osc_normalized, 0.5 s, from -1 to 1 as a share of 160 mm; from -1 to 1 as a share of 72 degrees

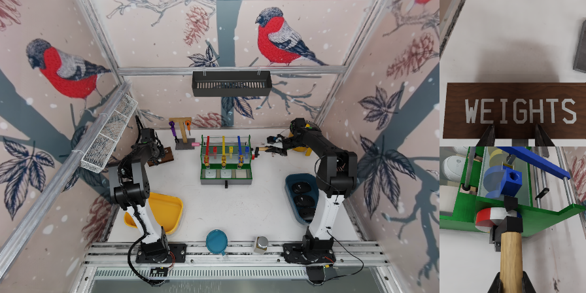R 448 -189 138, 23 74 -64, 94 0 34, 17. L 459 409 84, 52 17 -84, 31 -95 0, 38. Camera -150 55 848, 66 1 -75, 0 -100 -1

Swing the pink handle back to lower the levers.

[0.000, 0.000, 0.000, 0.000, 0.000, 0.000, 0.91, -0.120, -0.453, 0.248, -0.006, -0.037, -0.245, 0.74]
